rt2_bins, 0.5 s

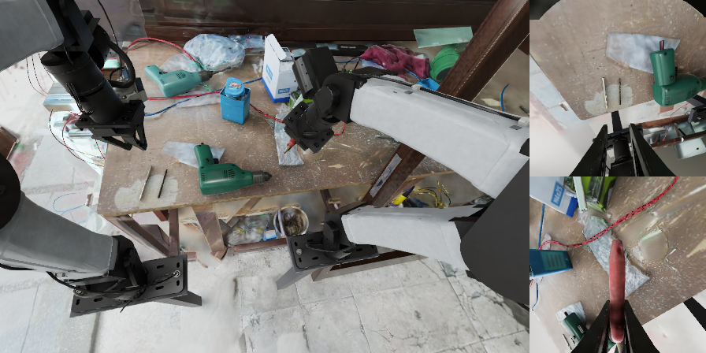R 254 -176 102, 43 0 -90, -70 -63 -33, 18. L 250 189 132, -5 -13 -99, -21 -97 14, 31. Camera -95 15 525, 50 -18 -85, -19 -98 9

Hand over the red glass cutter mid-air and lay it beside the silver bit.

0 132 177 132 145 108 152 255 158 103 140 96 135 126 135
